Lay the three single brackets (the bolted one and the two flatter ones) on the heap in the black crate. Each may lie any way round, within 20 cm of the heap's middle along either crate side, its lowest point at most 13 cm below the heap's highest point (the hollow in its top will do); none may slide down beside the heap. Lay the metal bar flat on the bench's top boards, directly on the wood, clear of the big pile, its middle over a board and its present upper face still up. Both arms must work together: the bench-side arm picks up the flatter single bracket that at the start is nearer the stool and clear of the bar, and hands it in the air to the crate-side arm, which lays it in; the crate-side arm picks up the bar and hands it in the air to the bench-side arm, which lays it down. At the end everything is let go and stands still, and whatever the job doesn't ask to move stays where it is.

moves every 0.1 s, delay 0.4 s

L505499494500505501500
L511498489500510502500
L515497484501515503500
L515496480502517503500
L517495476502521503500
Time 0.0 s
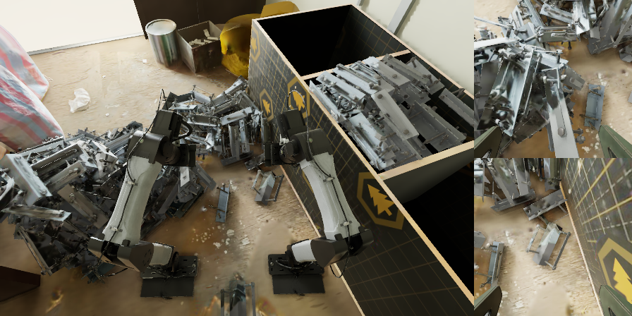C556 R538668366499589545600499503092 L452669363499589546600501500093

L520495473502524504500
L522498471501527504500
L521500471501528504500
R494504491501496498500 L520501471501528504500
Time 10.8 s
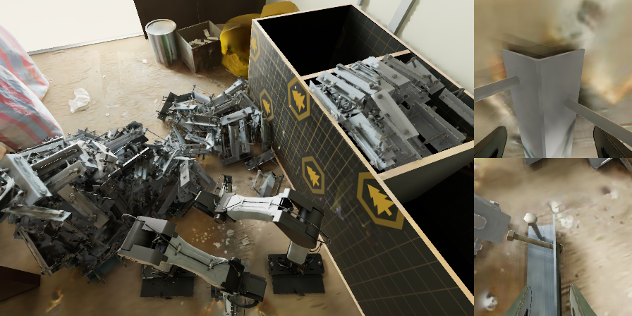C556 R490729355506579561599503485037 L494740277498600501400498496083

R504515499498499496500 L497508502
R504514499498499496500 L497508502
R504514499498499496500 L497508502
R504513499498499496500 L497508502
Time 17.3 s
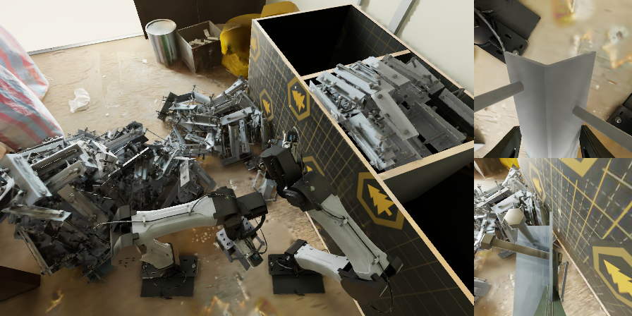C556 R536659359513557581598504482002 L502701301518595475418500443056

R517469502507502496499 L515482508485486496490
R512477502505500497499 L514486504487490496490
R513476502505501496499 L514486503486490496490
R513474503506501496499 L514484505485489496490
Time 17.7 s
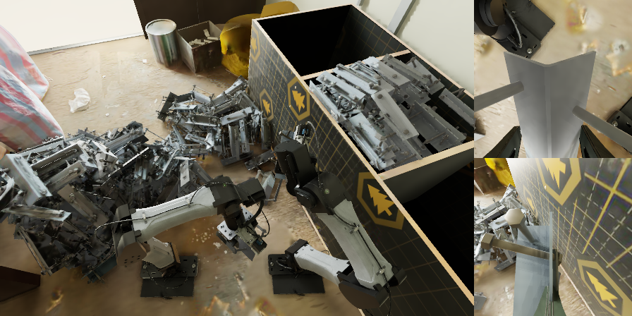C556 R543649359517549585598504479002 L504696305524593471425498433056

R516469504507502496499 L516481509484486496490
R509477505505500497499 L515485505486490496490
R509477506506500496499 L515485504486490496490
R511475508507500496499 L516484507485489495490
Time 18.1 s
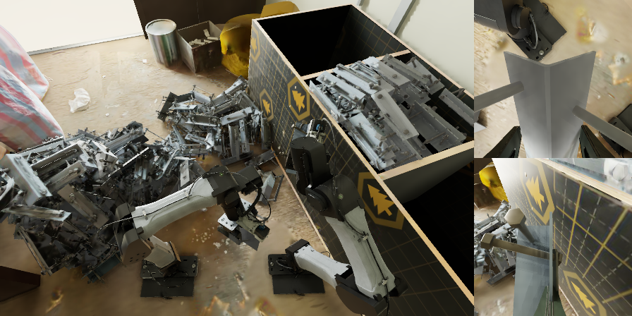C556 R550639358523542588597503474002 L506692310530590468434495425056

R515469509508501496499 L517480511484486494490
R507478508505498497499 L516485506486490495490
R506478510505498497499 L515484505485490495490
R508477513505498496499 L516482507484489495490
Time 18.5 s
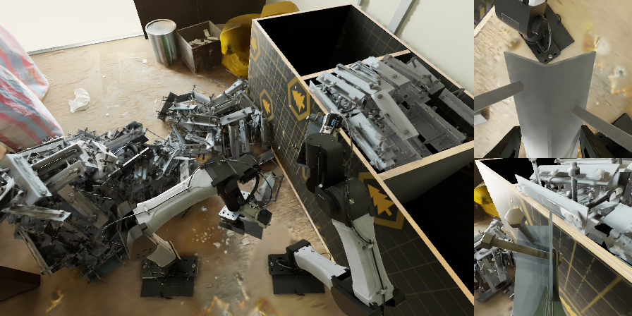C556 R558630357531533589594502467002 L507687315536587466444491418056

R513470513508500495499 L517478513483486494490
R505479514505497496499 L516483508486490494490
R504481513504496496499 L516483507485490494490
R508478514504497495499 L516481508484489494490
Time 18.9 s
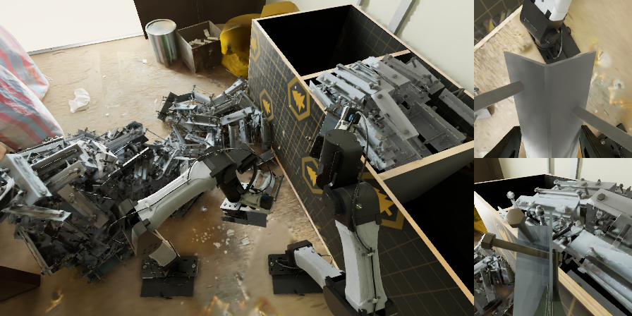C556 R568619355541522589591502458002 L509681320544583464455486412056

R513470514506499495499 L518477513483487493490
R505479516503496496499 L516483508485490494490
R506479514503496496499 L516482508485490493490
R510477513503498495499 L516480510484489493490
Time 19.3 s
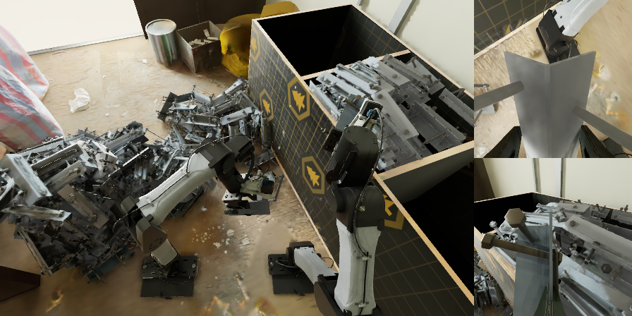C556 R575610353549513586587502451002 L511676325551579465466481408056

R515472511503500495499 L517476515483487493490
R508480514502497496499 L515483509485491494490
R511481512501498497499 L517479512483488493490
R518480510499500498499 L518474517480485492490
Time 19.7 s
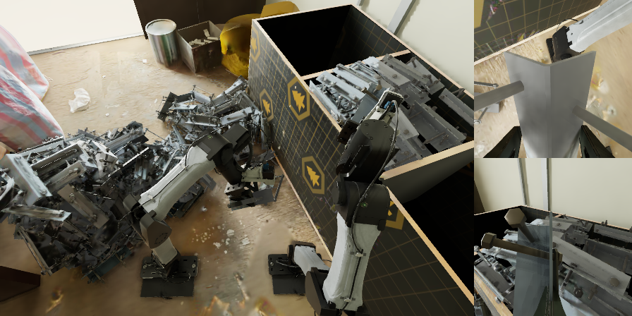C556 R581603352555507583583501445002 L513671330557575466475476406056

R525480508498503499499 L519467523477481490490
R527485509498503501499 L519467523475480490490
R522501513495500505499 L520468522474481490490
R519513516493498508499 L520468523474481489490
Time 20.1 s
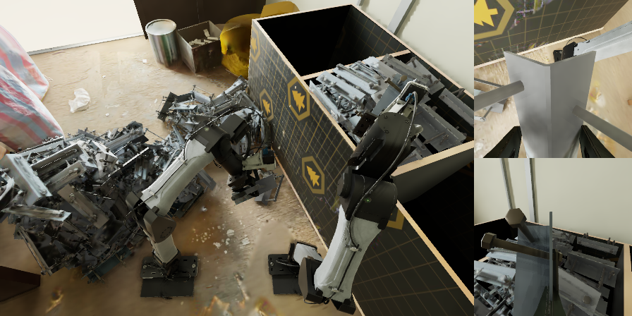C556 R589594348564502577577501436002 L515665335564570469487470405056

R512525521491495510499 L519471524474481489490
R507530524491493512499 L517473523473481490490
R503532525491492512499 L515477523472481491490
R502530524493492512499 L515481524472481492490
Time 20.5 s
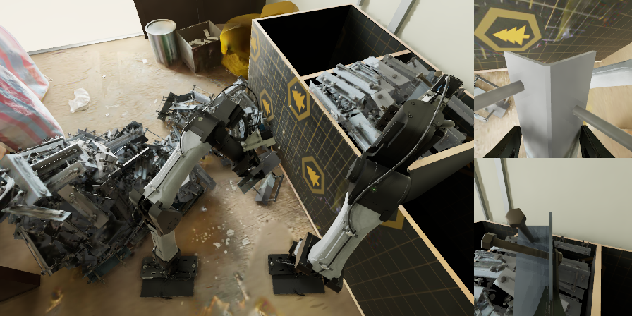C556 R599589343574506567567499426002 L519656345575561476506457410056

R502529523494493512499 L514487526472481493490
R502529523494493512499 L514491528472482493490
R503529523494493512499 L514496530472482494490
R504528524494493511499 L514502531472482495490
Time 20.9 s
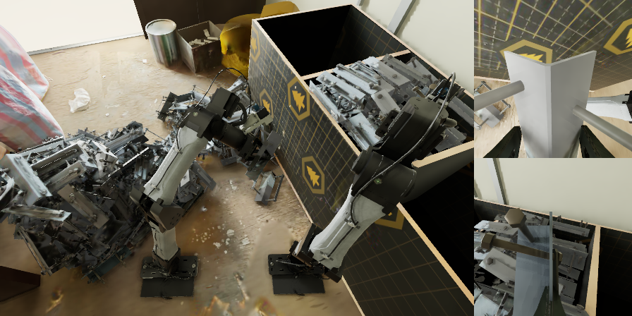C556 R601598344573522564566497425002 L522648354584552486522443421056

R503521523496493509499 L514506533473481495490
R502515522498493507499 L514509535473480496490
R501511521499494506499 L512514536472480496490
R501508520500494505499 L512518536473481496490
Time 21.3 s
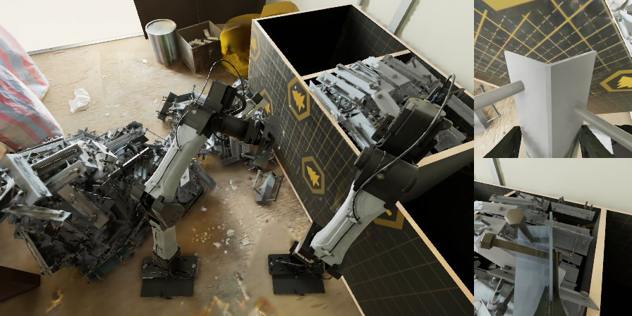C556 R602606344571534562567497426002 L525644364590544496533428439056

R501507520501494504499 L510519528478486498490
R500507520501494504499 L509519524479488498490
R500507518500494504499 L510516522483490497490
R501509514499496504499 L509513522485490496490
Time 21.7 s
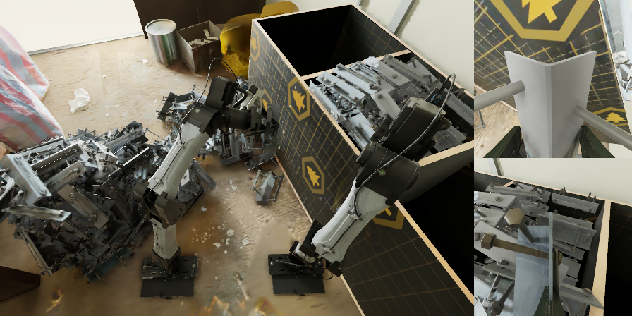C556 R602609345569538561567497426002 L528642374592538508538416461056

R501507510499497503499 L508513518487493497490
R500505505 L507516516488494497490
R501505505 L508515516490495497490
R501505504 L507514514490495497490
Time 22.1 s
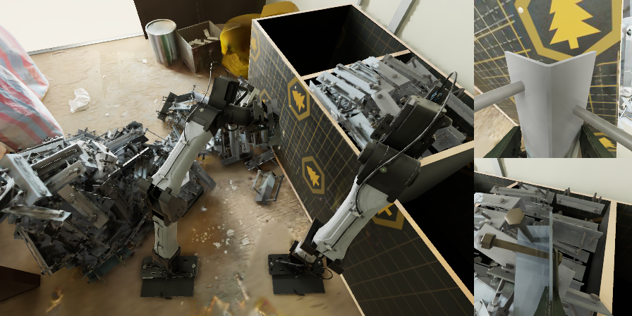C556 R602609348566539564570500428002 L530643382591537516540410481056

R501505504 L507514513490495498490
R501504504 L507515514490496498490
R501504504 L507515514491496498490
R501504503 L507513512494498498490
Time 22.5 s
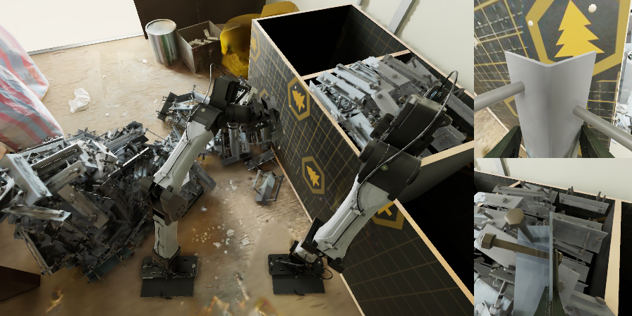C556 R602609349566539565570500429002 L530644386591536520538408490056

R501504503 L506511508495499498490
R501504503 L506510505496500499490
R501503503 L506511504496501499490
R501503502 L506511504497501499490
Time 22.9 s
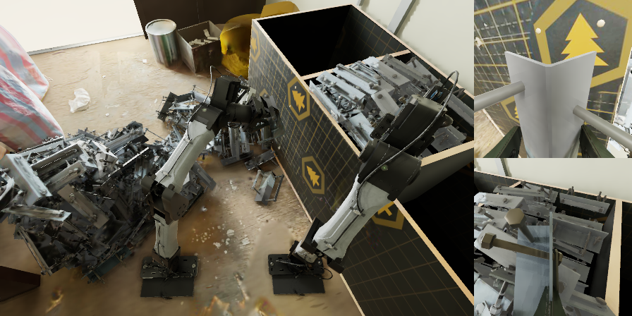C556 R602609349565539565570501429002 L531645388590536522538407497056

L506511504497501499490
L505511503497501500490
L504508501497502500490
L503503499
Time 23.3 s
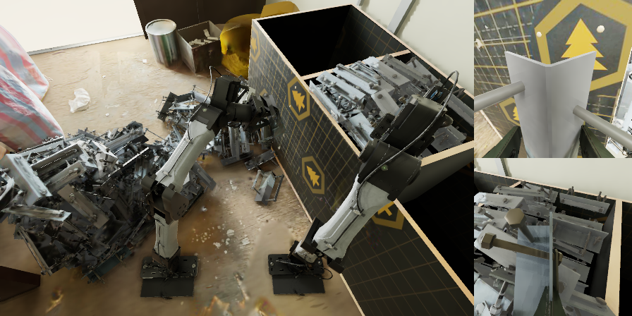C556 R602609349565539565570501429002 L531645389591536523537407498056

L502499498
L501496497
L501496497
L500496498
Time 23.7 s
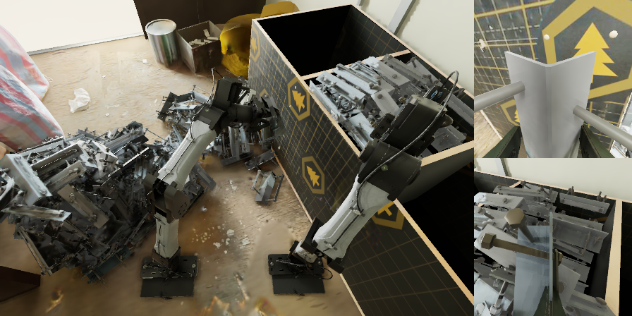C556 R602609349565539565570501429002 L532648390590537522538407501056

L500497499
L500497499
L500497500
L500497500
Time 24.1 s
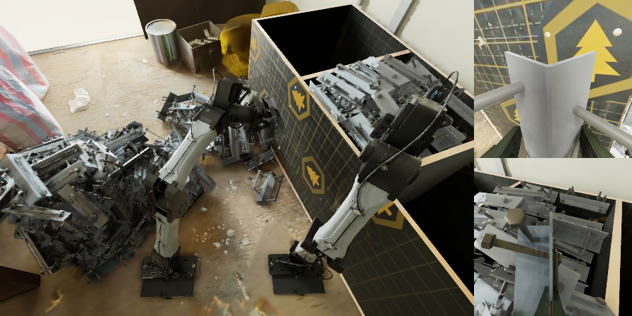C556 R602609349565539565570501429002 L532648390591536521537407501056

L500497500
L500497500
R500501500500500500529 L500497500
R500501500500500500529 L500498500
R500499499500501499518
R500496496
R500496496
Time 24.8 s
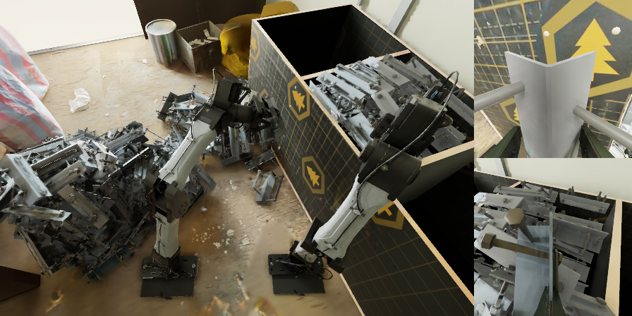C556 R602610349565539565570501429007 L532648390591536521537407501056

R500496496
R498487493504502496500
R495478491507501493500
R492469488510501490500
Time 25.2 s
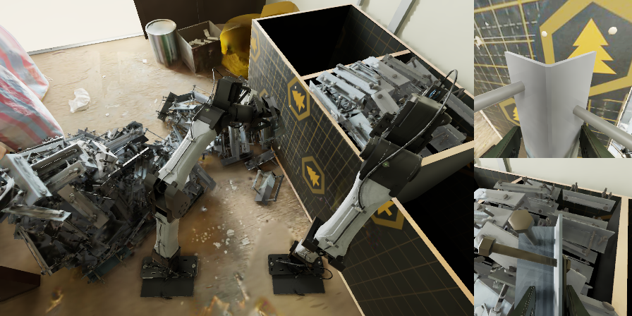C556 R602611351564541565571501430029 L532647390591536521537407500056

R489463484512501488500
R487460478513502487500
R487459476513503486500
R487459480512501485500
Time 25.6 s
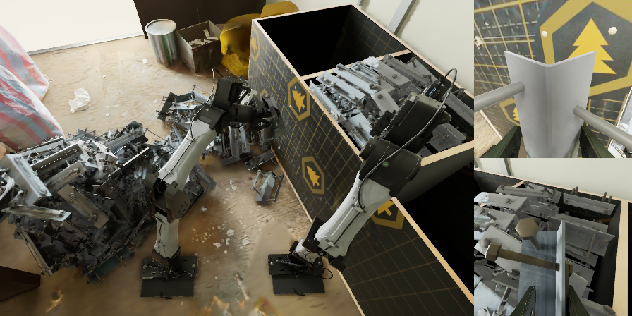C556 R602609352564538567572501430029 L532647390591536521537407500056

R487459485511500484500
R485467497508495482500
R483474508504491481500
R480486514500488481500
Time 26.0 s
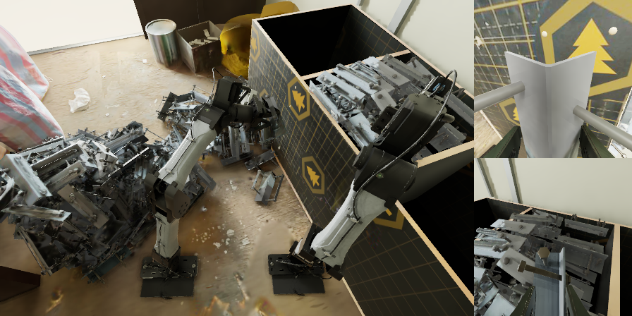C556 R599597349567520572573502432029 L532647390591536521537407500056

R477492519498485480500
R473499518496483479500
R469501515496482478500
R464504506497482477507
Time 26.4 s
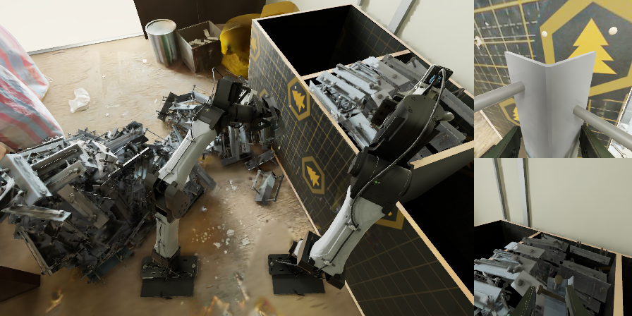C556 R595587352563500578578496437029 L532647390591536521537407500056

R460506499498482476507
R456510491499482476513
R455512486501483476510
R456515487502483476516
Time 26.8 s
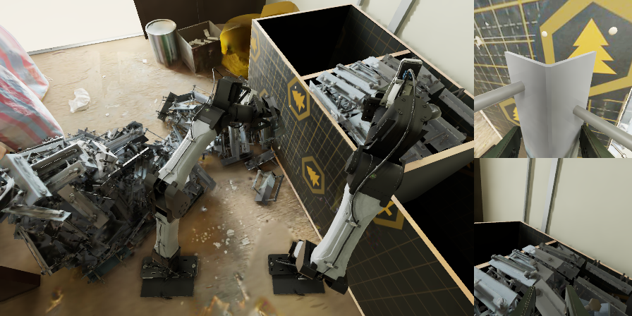C556 R589589362547493588586479453030 L532647390591536521537407500056

R457517489502483476512
R459518493502483476517
R460519495503483476512
R461518493505484476516
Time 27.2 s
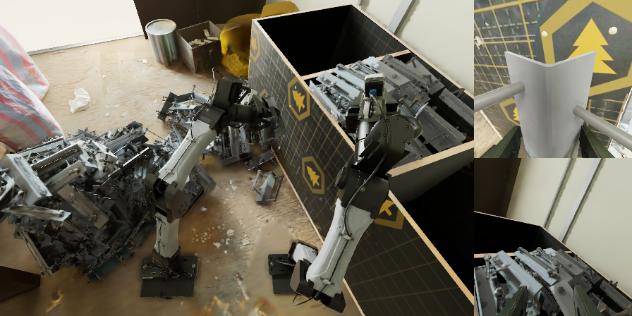C556 R575596362525485596586458471050 L532647390591536521537407500056

R462518490507484476511
R464519486508486476515
R465521484509486476510
R469525485508488477509
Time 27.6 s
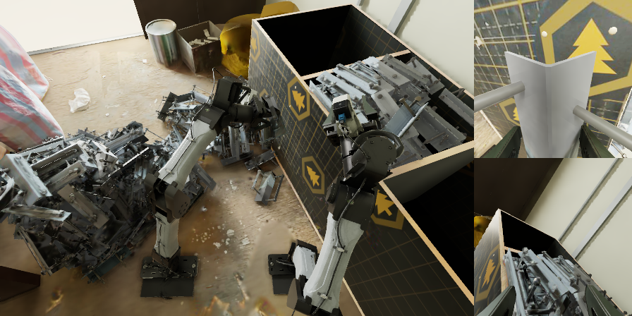C556 R565603362505481598580442484069 L532647390591536521537407500056

R473528487507489479505
R478533491505491482500
R482536494504492484500
R485537495503494486500
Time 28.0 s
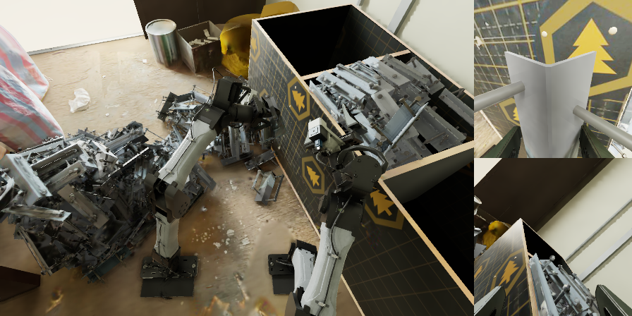C556 R553612359482473595565424491087 L532647390591536521537407500056

R487536495502495487500
R489536496502495488500
R490535497503495489500
R490536498502496490500
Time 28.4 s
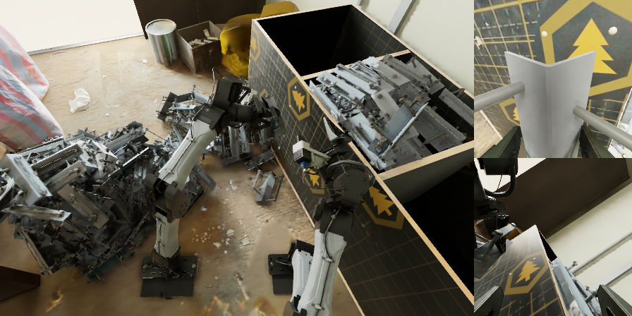C556 R548624359470474592555416495089 L532647390591536521537407500056

R491534498501497491500
R493521497503498492500
R494514499504499493500
R494511500503499494500
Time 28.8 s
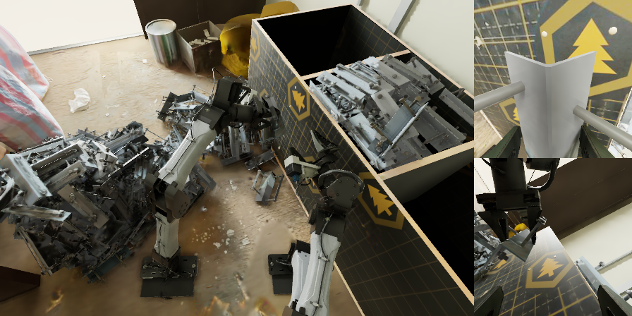C556 R545641360461480590546411500089 L532647390591536521537407500056

R494512501502499495500
R497507501503500496500
R498501504503501498500
R498498506502502499500
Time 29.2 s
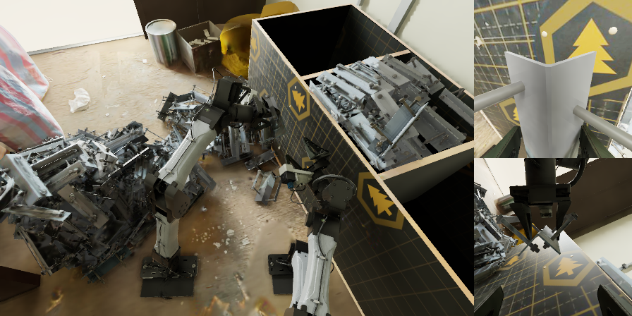C556 R543649360457483589541409502089 L532647390591536521537407500056

R499496507502503499500
R501494507503504499500
R502491507504505499500
R502489507504505499500
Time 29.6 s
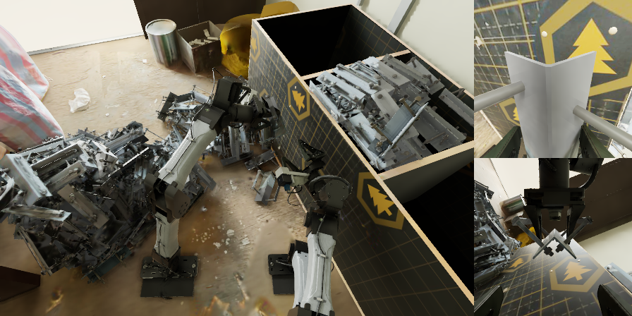C556 R540652361453484587538408503089 L532647390591536521537407500056

R503488506504505499500
R505486503505505499500
R505484499506504499500
R505483497506504499500
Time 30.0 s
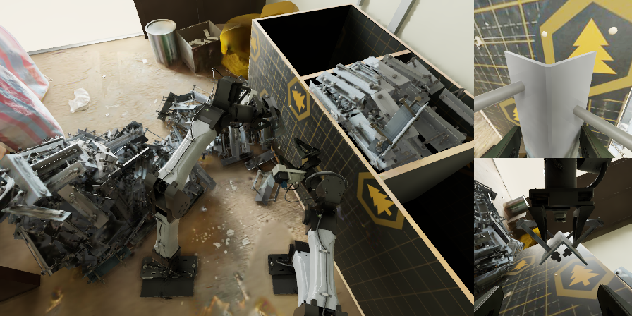C556 R538654364452485587538408505090 L532647390591536521537407500056

R504484497505503499500
R504484497505503499500
R503485497505503499500
R503486497504502499500
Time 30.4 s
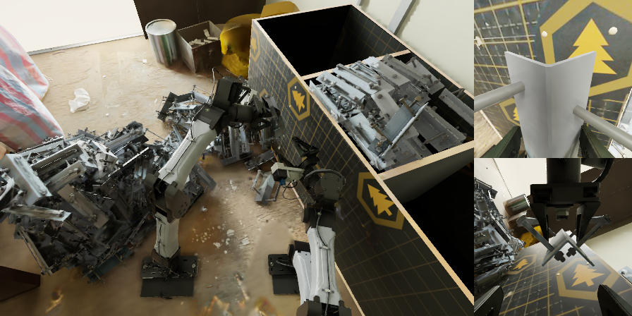C556 R538654366453486587538408506090 L532647390591536521537407500056

R502490498503502499500
R501494499
R501498499
hold
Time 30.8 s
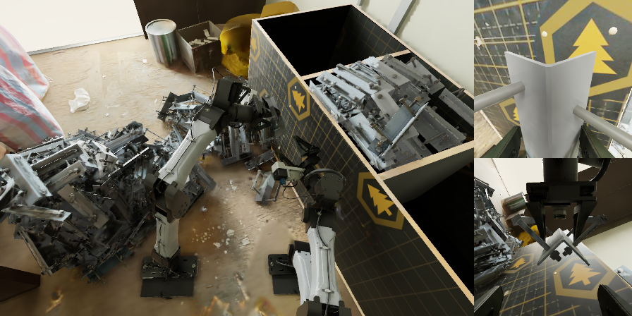C556 R539653366455485588538408504090 L532647390591536521537407500056

hold
hold
hold
R496498507
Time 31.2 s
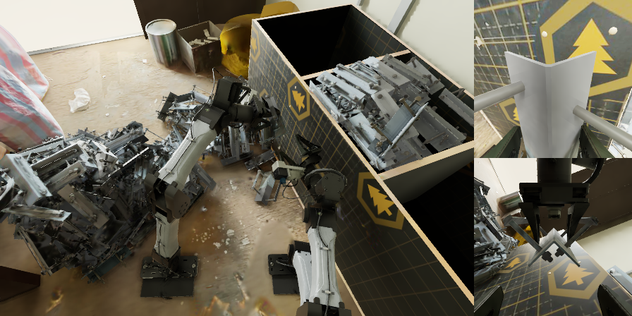C556 R539651366456483588537407501090 L532647390591536521537407500056

R492496514
R489493519
R491497522
R494499517
R495498514
R495497512
R495497511
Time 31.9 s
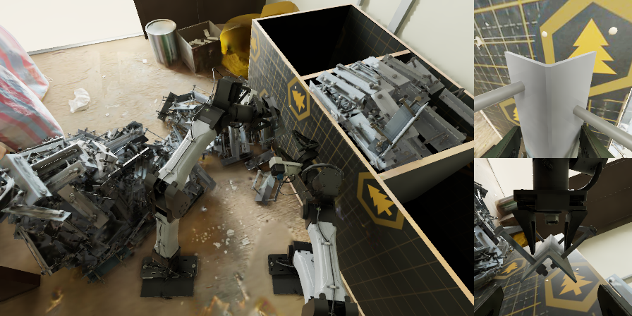C556 R536649369455482587537407501090 L532647390591536521537407500056

R496499510
R497500507
R496500507
R495499507
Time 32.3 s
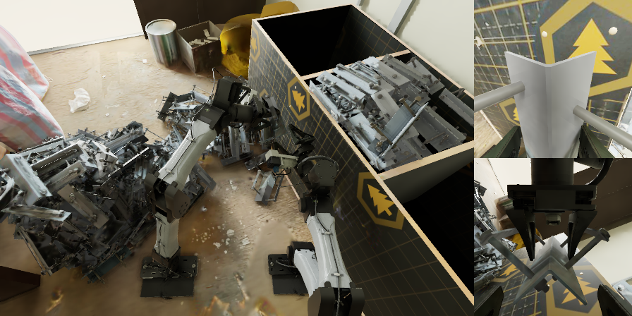C556 R534649374456483588537407501090 L532647390591536521537407500056

R494499509
R495500507
R496500504
R497500502
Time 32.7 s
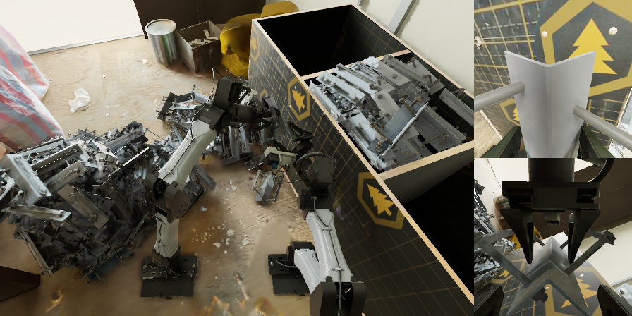C556 R534648376456483588537407501090 L532647390591536521537407500056

R497500502
R497501502
R497501502499499500460
R498501501500499500460
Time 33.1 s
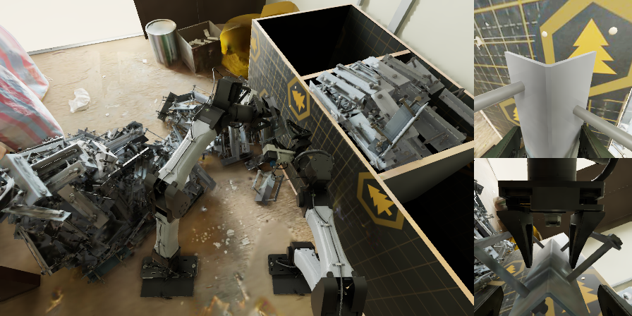C556 R533648378457483589537407501090 L532647390591536521537407500056

R499500500500500500460
R500500500500500500460
R500500500500500500460
R500500500500500500460
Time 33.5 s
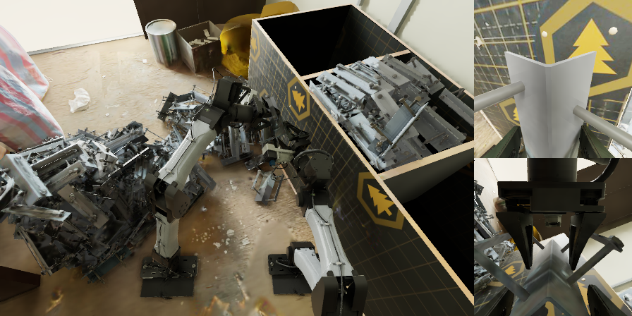C556 R533648378456484588537407501063 L532647390591536521537407500056

hold
hold
hold
hold
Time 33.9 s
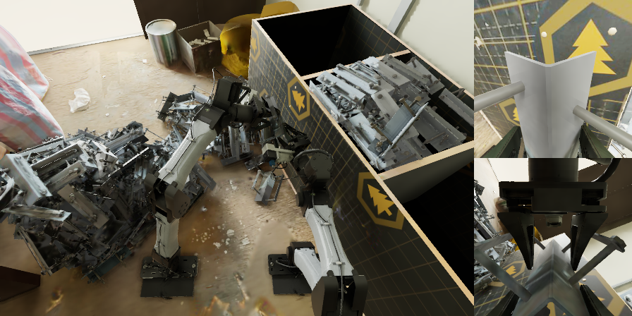C556 R533648378456484588537407502056 L532647390591536521536407500056

L500500500500500500521
L500500500500500500521
L500500500500500500518
R500497498
R500496497
R500496497
R500496497 L489496497
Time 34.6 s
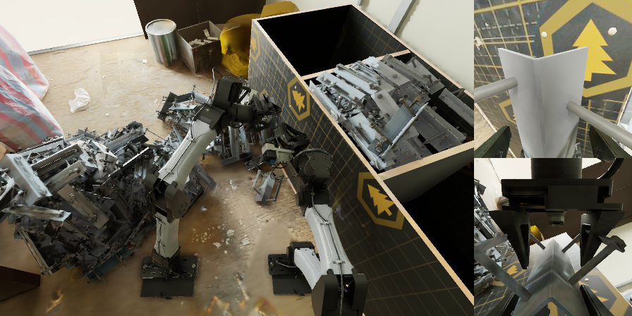C556 R532649379456485589537407503056 L532647390591536521536407500076

R500496497 L477492494
R500496497 L465487491
R500496498 L458481487
R505487499501503504490 L459482483507503501500
R510477501500506507490 L461488480511506503500
R516464502500509511490 L467496480515508505500
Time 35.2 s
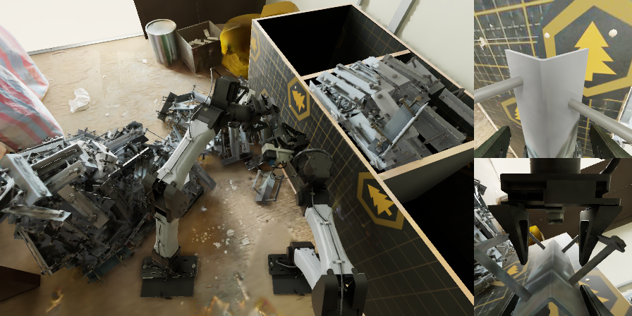C556 R532649379456485588537407503056 L527647390590537521537407502076

R521451502501512515490 L471501482517510505500
R520451501502511514490 L478503484516509505500
R523454503501511515490 L480504484516509505500
R525457505500512516490 L480505483517509505500
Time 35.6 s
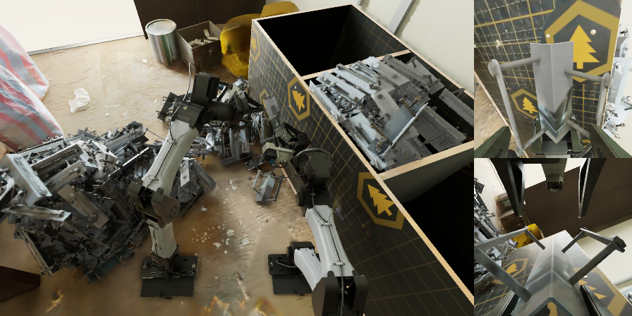C556 R534647379460486591540408503056 L514642386590537523539408493076

R525461507500511516490 L481504484516509505500
R529462510500512517490 L482504483516509505500
R531464513500512517490 L483505484516509505500
R531467513500512516490 L484505484515509504500
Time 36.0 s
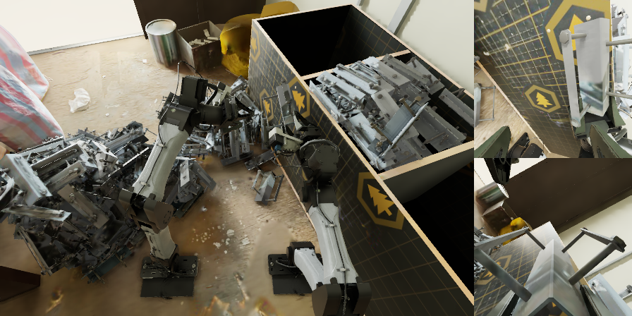C556 R539634379472481594550413497056 L508643382590538522543412477076

R533467514500512517490 L484505484515509504500
R534467514500512517490 L485506484515509504500
R533468514501511516490 L486506484515508504500
R533468514502511517490 L486506484515509504500
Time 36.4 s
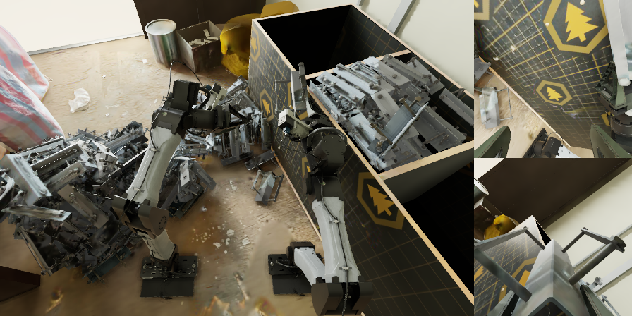C556 R547621382487477596562422490056 L502644378589540521545421458076

R534467514503511518490 L485507483515509504500
R532470513503510517490 L487506484514509504500
R533470514503511517490 L486507483515509504487
R534470515503511518490 L486507482517509504487
